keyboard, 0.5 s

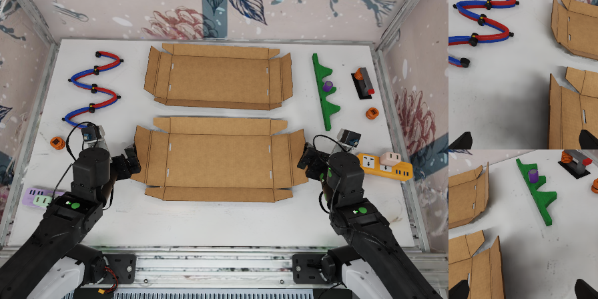R 278 728 298, 9 53 84, 96 19 -22, 92. L -267 739 298, -4 58 81, 98 -14 15, 92. Camera 847, 2 92 38, 100 -2 0

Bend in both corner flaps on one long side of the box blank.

R> a47 f6 s48 k16 q5 j9 L> d44 r1 s45 k15 e3 l9
